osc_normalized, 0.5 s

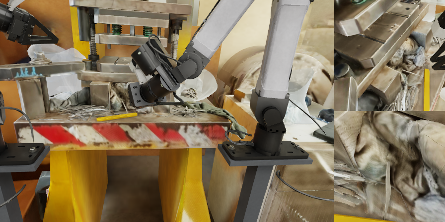R 198 9 58, 73 42 -54, 49 -87 -2, 22. L 175 221 232, 55 -75 -38, -83 -53 -16, 28. Camera -417 6 274, 92 -14 -37, -13 -99 6

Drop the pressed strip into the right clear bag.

[0.002, 0.007, -0.013, 0.000, 0.010, -0.004, 0.52, 0.000, 0.000, 0.000, 0.000, 0.000, 0.000, 0.37]
